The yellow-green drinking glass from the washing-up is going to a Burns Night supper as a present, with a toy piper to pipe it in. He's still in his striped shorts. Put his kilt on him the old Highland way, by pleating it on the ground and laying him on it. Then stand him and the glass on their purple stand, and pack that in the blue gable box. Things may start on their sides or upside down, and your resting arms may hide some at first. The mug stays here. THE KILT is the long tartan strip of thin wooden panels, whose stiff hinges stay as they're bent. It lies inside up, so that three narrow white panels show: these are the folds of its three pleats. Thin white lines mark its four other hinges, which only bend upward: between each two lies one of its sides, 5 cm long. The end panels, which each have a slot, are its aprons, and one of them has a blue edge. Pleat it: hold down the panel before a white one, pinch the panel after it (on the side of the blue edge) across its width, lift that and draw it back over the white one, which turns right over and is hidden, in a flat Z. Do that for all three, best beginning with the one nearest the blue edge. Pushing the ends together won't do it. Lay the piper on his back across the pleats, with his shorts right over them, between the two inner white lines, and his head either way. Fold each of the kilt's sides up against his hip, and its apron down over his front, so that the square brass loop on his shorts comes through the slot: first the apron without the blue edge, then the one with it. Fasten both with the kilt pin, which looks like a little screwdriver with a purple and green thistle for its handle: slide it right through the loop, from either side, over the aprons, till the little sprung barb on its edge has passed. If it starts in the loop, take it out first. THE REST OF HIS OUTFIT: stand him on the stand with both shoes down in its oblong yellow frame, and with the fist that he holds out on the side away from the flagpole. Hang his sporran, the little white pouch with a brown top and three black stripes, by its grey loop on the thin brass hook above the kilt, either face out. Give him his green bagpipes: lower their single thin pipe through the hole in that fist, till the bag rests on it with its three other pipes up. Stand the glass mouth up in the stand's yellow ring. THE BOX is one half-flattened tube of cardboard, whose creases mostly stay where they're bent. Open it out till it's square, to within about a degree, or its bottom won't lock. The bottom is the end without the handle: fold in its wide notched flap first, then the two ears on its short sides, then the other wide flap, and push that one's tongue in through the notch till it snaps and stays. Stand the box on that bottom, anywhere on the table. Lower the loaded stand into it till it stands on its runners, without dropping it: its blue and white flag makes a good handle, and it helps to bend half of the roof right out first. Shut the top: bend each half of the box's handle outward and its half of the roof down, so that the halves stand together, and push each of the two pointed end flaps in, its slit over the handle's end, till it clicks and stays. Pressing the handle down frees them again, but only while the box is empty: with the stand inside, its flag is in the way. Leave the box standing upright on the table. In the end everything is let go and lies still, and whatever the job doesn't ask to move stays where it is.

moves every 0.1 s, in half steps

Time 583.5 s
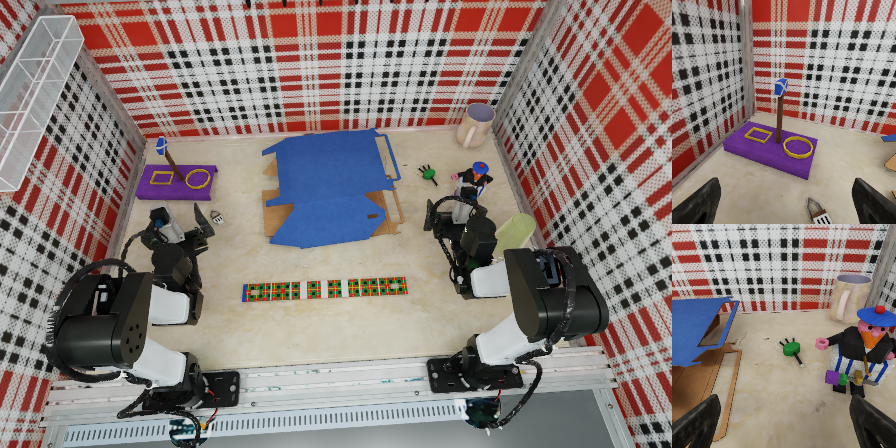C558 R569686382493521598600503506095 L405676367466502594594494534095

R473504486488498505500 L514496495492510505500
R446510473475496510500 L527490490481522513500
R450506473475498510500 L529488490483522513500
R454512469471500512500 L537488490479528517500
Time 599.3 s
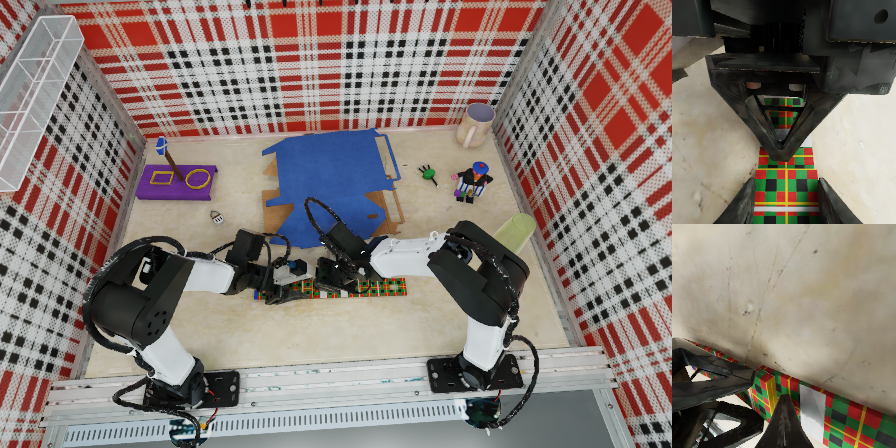C558 R487714334444583500583556497000 L483712333581558503504499400045

R525526488495502488500 L498512504499496512490
R525526488495502486500 L498512504499496512490
R525526488495502486500 L498512504499496512490
R525526488495502488500 L498512504499496512490
R525526488495502488500 L498512504499496512490
R525528488495502486500 L498512504499496512490
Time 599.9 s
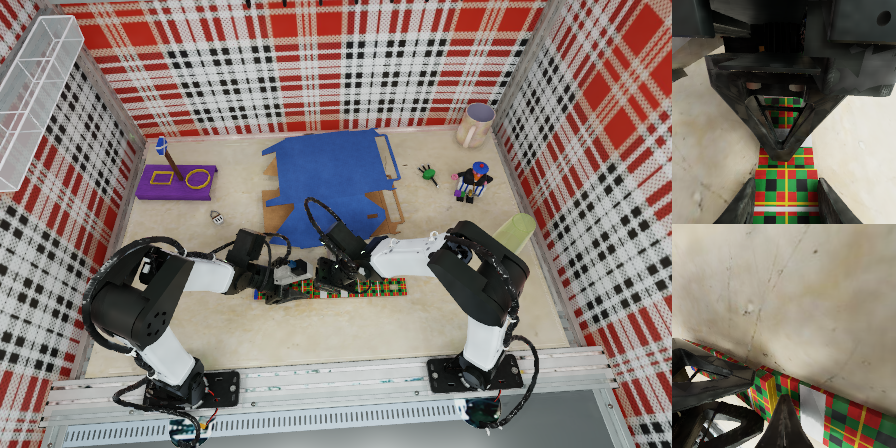C558 R487714334444583500583556497000 L483712333581559503504499400045

R525526486495502486500 L498512504499496510490
R525526488495502486500 L498512504500496508490
R525526488495502488500 L498510504500498506490
R525526488495502486500 L498510504500498506490
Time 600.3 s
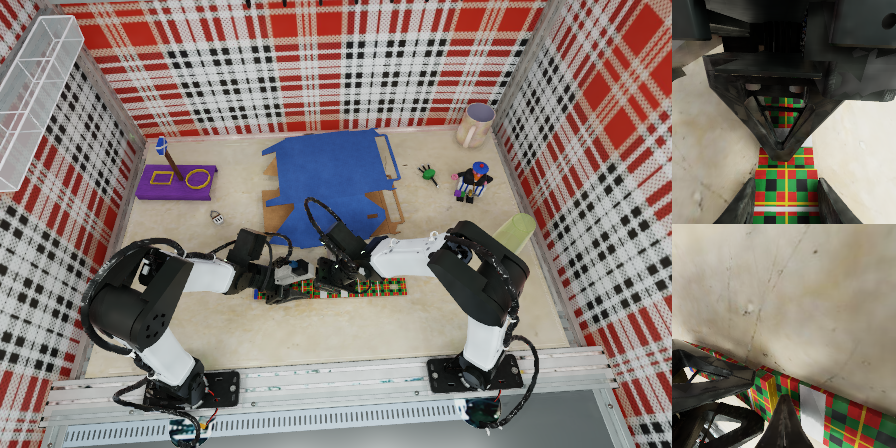C558 R487714334444583500583556497000 L483712333580560503505499400045

R539500488496498496500 L498510504500498506490
R551472491498494504500 L498510504500498506490
R553464487498492506500 L498510504
R559450494498494506500 L494512504
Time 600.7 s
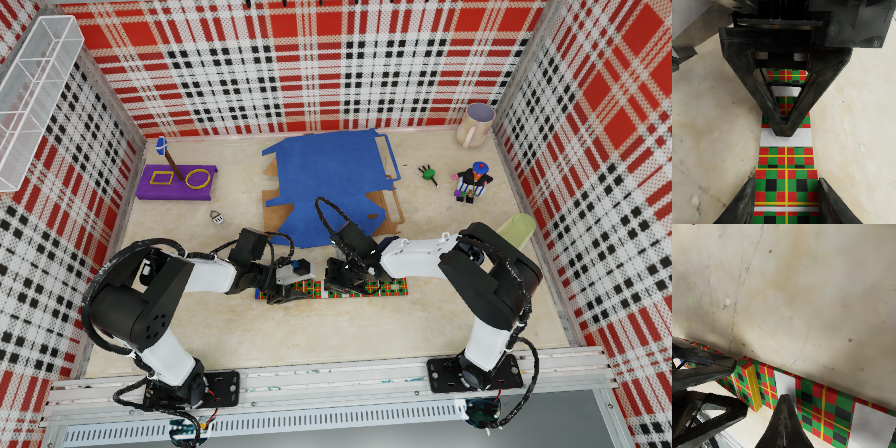C558 R494714333445584499584555496000 L483712333579561503505499400045

R548438501503492510500 L492510503
R530434504505490514500 L492510503
R506438504507490516500 L492510503500498504521
R488448501507488516500 L492510503500498504521
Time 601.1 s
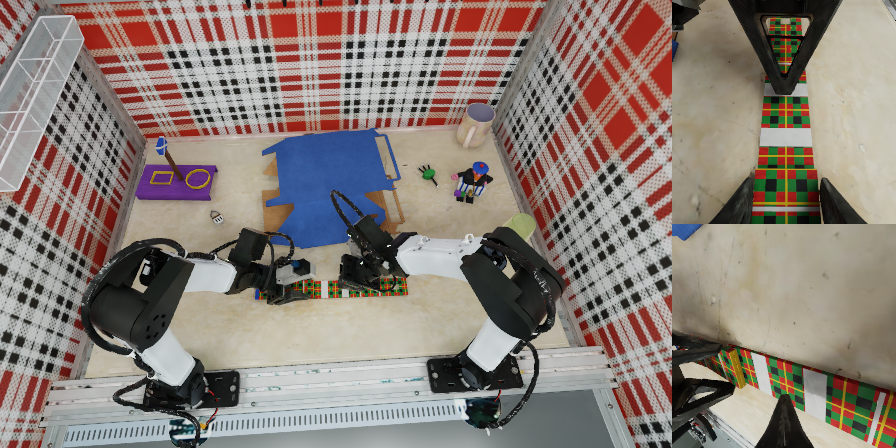C558 R501711334446584499584554495000 L483712333579561503505498400056

R482456499507490516500 L492510503502498504516
R480456501507492516500 L492510505
R480454503507492516500 L494510506
R478454505507492516500 L494510506
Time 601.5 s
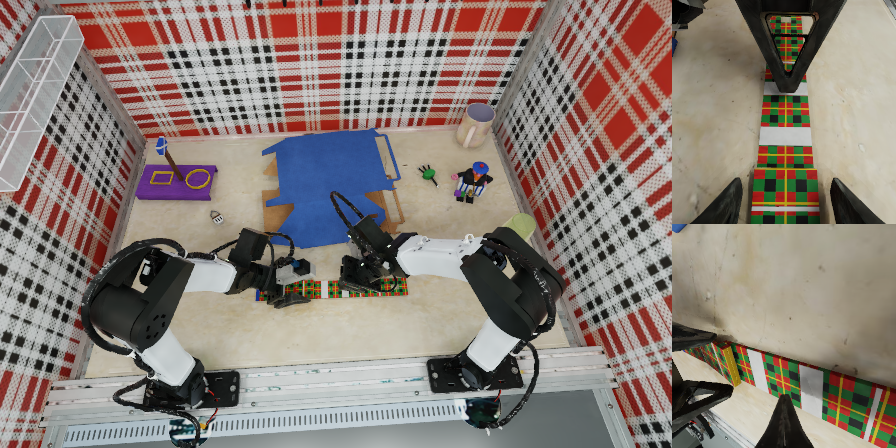C558 R502712333447585498585553495000 L483712333579561503505498400064

R486466505507496510500 L494510506
R492476505508500504500 L494510506
R492478505508500504500 L494508506
R492476507508500506500 L502506504504500506500
